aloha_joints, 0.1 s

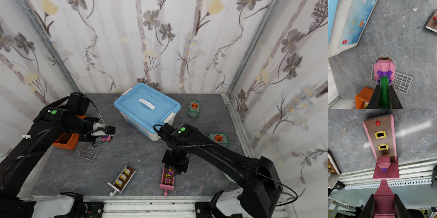R joints 45 86 69 -75 -20 64, 131 -96 140, -28 20 -94, -35 -93 -10, 27. L joints -11 78 76 -69 9 85, 282 228 210, 29 -20 -94, -95 8 -31, 14. Camera -57 -60 803, 63 -1 -77, 0 -100 1
[-0.196, 1.366, 1.334, -1.208, 0.156, 1.483, 0.15, 0.780, 1.508, 1.196, -1.315, -0.346, 1.119, 0.30]

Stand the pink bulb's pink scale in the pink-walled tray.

[-0.094, 1.391, 1.366, -1.264, 0.169, 1.514, 0.00, 0.813, 1.515, 1.152, -1.216, -0.264, 1.056, 0.26]
